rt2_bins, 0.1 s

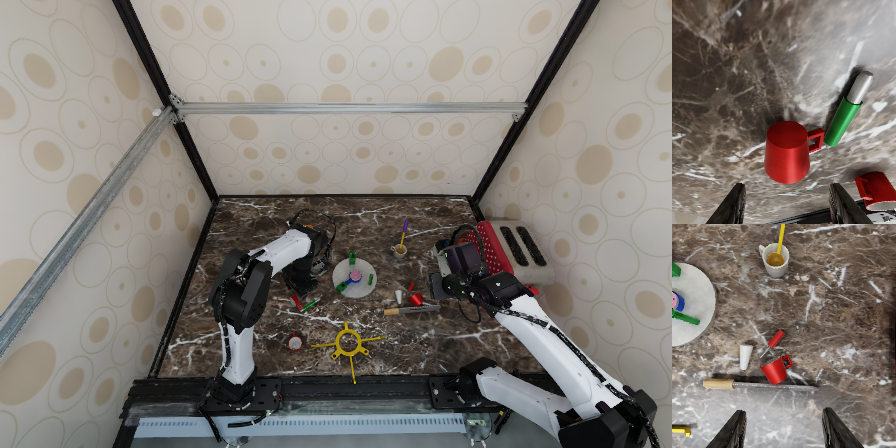R 245 -235 176, 53 7 -85, 13 -99 0, 52. L 271 175 60, -18 20 -96, -75 -66 0, 54. Camera -120 66 885, 63 -2 -77, -2 -100 1

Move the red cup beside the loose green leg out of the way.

0 128 128 128 128 128 128 117 127 129 125 128 128 128 105
